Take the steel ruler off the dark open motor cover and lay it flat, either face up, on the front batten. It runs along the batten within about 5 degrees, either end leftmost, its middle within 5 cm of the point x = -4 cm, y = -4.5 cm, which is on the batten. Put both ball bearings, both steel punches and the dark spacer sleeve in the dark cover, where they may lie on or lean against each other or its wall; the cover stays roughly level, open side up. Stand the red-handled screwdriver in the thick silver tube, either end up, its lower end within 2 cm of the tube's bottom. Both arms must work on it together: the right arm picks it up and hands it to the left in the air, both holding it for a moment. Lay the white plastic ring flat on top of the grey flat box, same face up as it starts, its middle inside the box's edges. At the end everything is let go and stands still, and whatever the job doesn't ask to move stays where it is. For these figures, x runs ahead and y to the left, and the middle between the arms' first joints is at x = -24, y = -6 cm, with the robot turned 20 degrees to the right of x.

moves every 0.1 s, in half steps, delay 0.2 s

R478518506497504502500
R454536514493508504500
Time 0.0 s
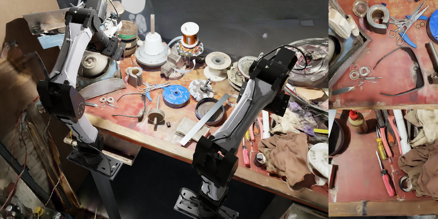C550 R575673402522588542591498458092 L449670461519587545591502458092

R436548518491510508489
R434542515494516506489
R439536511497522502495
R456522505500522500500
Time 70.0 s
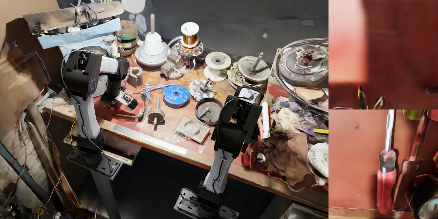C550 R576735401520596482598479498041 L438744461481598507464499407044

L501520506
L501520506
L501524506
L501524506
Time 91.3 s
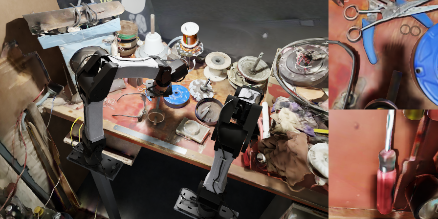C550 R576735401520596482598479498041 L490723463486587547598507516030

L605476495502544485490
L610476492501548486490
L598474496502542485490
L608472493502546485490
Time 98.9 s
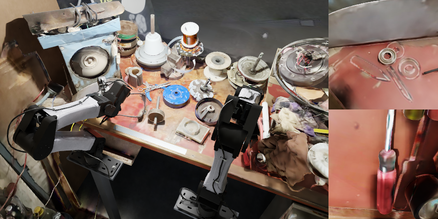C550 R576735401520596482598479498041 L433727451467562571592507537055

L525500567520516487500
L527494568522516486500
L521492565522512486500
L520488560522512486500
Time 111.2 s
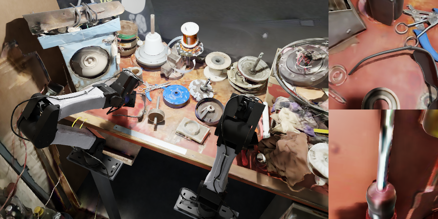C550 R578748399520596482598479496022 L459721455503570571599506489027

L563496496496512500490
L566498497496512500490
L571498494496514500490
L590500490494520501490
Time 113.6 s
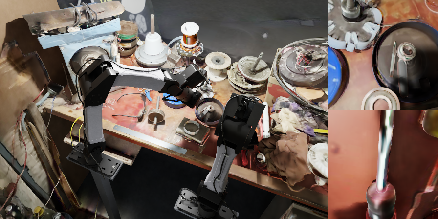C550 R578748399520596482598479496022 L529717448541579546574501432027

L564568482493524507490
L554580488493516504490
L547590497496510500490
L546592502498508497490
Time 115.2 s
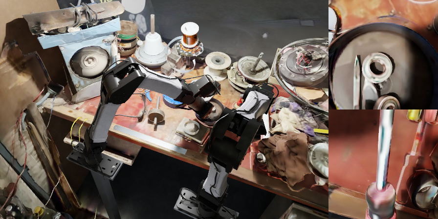C550 R574723401507600505600493504022 L542734449543582538566501424041

R437446550544466527490 L480386482502506492500
R448456546539474518490 L477422486502504496500
R448458553541476517490 L461446493509504492500
R448458560544476515490 L447458502515502486500
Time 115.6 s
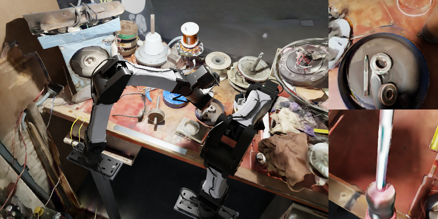C550 R566716406490597522598506518022 L539717447547579540565499424041

R450460561543478513490 L445468506517502485500
R446462568546476514490 L447452521523500477500
R445464571549476515490 L453442534528498469500
R447466567546478514490 L453450531527498472500
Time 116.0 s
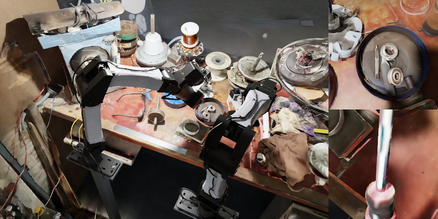C550 R560714410480593530596512524022 L530712446550576542564500423041

R445468567547476516490 L454444533530498468500
R441470569548476517490 L454438533531500467500
R445472564545476517490 L457444529528500469500
R442470566548476517490 L457438529530502468500
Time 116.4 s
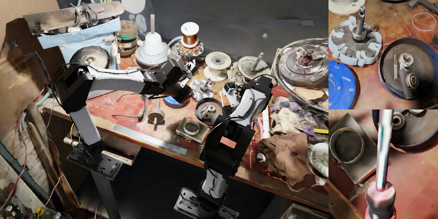C550 R553711418471587541593516534022 L520706449558564551566500425041

R441470569549476519490 L457434526530504465500
R444472565545478520490 L461444521528504469500
R442470566546478521490 L459440521530506468500
R439470570547478523490 L458436519531508467500
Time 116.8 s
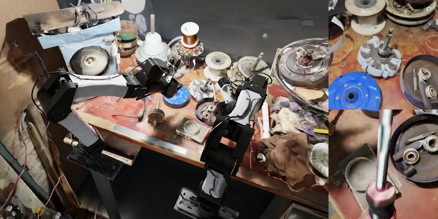C550 R546709426460577550588517544022 L509698454563548561569500428041

R444476562541478522490 L462442514528508469500
R438474568545476524490 L471444511527508472500
R434468576551474525490 L480446505525510475500
R425464581555472529490 L489462502519510481500
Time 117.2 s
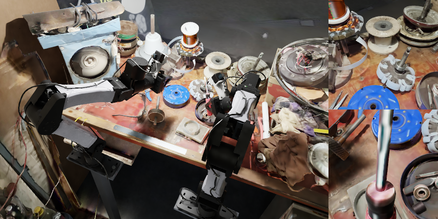C550 R539707433450566556582517554022 L499692459567532567571499430041

R422458583558470530490 L501474497513510487500
R422452583561470531490 L510484494511510491500
R422448580562468532490 L510492494509508495500
R423448573564468531490 L509496495507508496500
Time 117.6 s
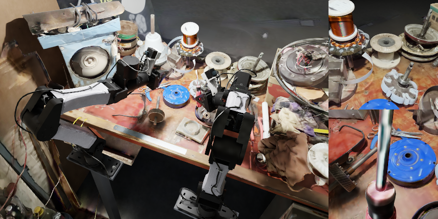C550 R529707444437549560574517565022 L496687460569523569571498429041

R426450566564468531490 L509496495505506497500
R430454554562470528490 L509498495505506497500
R434454545558472523490 L507498496505506497500
R439460535549478515490 L507498496505506497500
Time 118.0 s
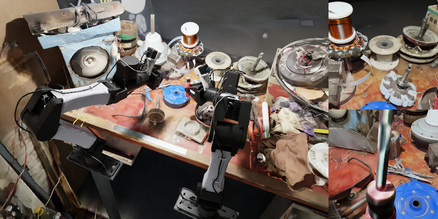C550 R517707458423524559563514576022 L497686460570522568570499429041

R445466524540484508490 L507498496505506497500
R452468518533488504490 L507498496505506497500
R463468516531492500490 L507498496505506497500
R473470517528496499490 L507498496505504497500
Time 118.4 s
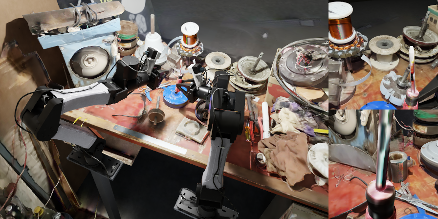C550 R509708463418513555557511581022 L497686460570522568570499428041

R478472518527498498490 L503498498
R483474518525498499490
R483476518524498497490
R483476518524500497490
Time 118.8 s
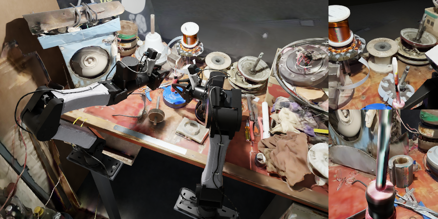C550 R506709465417512554555511583022 L497686459571520567569499427041

R482478516524500497490
R484474512525500499490
R488472512523500500490
R494466509523500500490
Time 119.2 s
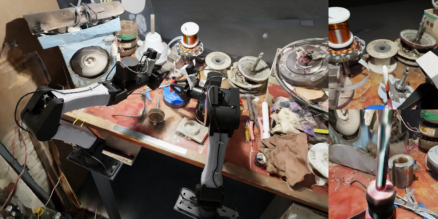C550 R504711466417512554555510583022 L497686459572519567569499427041

R494466509522498498490
R493466507522498498490
R493466507522498498490
R494468506522498498490
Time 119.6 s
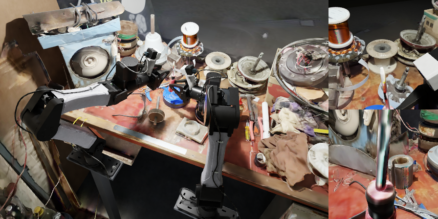C550 R504711466417511555556510582022 L497686459572519567569499427041

R494468506522498498490
R494468506522498498490
R494468506522498498490
R494468506522498498490
R493470504520498497490
R495476503518498498490
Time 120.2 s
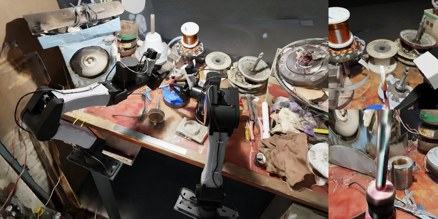C550 R504711467417511555556509583022 L497686459572519567569499427041

R497482502513498499490
R497484502513500499490
R498486501511500498490
R498488501509500499490
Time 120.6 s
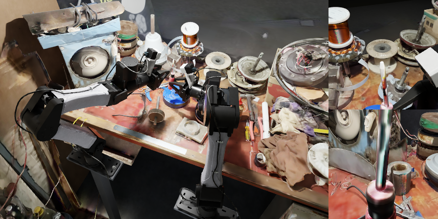C550 R503709467417509555555505583022 L497686459572519567569499427041

R498490501509500499490
R498490501509500499490
R498490501509500499490
R498490501506500499490
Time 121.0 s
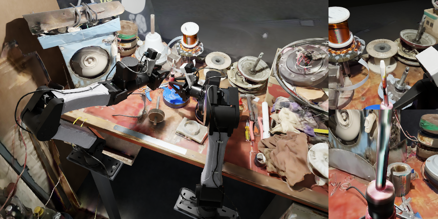C550 R503708467417508555555504583022 L497686459572519567569499427041

R498492501506500499490
R498492501506500499490
R498492501506500499490
R500492500
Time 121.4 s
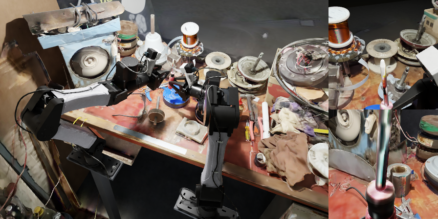C550 R503708467417508555555504583022 L497686459572519567569499427041

R500492500
R500492500 L516504511
R500492500 L530508522
R500492500 L537508529
R500494500 L538490531
R500494500 L535464530508500490500
R500496500 L535448530512498488500
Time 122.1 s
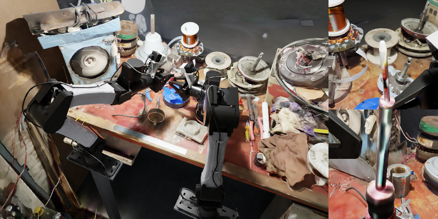C550 R503708467417508555555503583022 L501695462571526566568499427041

L528448527512498488500
L523454523510498489500
L518460517508498490500
L514462515506498491500
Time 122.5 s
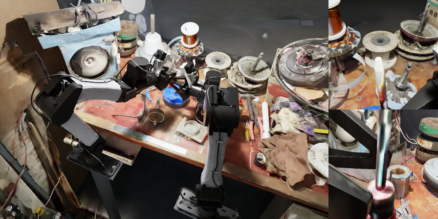C550 R503707467417507555555502583022 L505694465571524566568499427041

L513462513506498491500
L510460513506498491500
L509462511506498494500
L509464511506498494500
